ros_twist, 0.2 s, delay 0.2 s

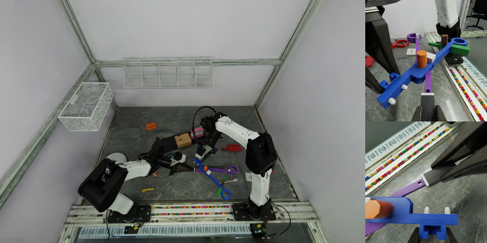R 225 -48 147, -52 42 -74, 64 77 -1, 26. L 177 16 144, -20 -96 -20, -98 20 2, 15. Camera -114 58 871, 64 -2 -77, -2 -100 1

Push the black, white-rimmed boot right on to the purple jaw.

right_twist: {linear: {x: -0.002, y: 0.003, z: 0.002}, angular: {x: 0.00, y: 0.00, z: 0.00}}
right_gripper: {position: 0.014}
left_twist: {linear: {x: -0.012, y: -0.017, z: -0.007}, angular: {x: 0.01, y: 0.04, z: -0.03}}
left_gripper: {position: 0.000}
